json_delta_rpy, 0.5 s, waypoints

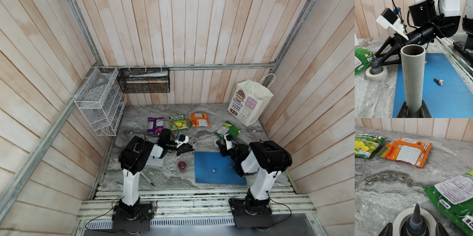R 371 -234 58, 89 33 -31, 35 -94 0, 47. L 302 -28 115, -16 -98 -11, -99 16 2, 13. Camera -117 61 905, 64 -1 -76, -3 -100 -2

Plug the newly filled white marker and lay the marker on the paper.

{"right": {"position": {"x": -44.3, "y": -0.5, "z": 9.1}, "rotation": {"roll": 11.4, "pitch": 21.2, "yaw": -3.2}, "grip": 0.51}, "left": {"position": {"x": -0.1, "y": 0.0, "z": 0.0}, "rotation": {"roll": 0.0, "pitch": 0.0, "yaw": 0.1}, "grip": 0.00}}
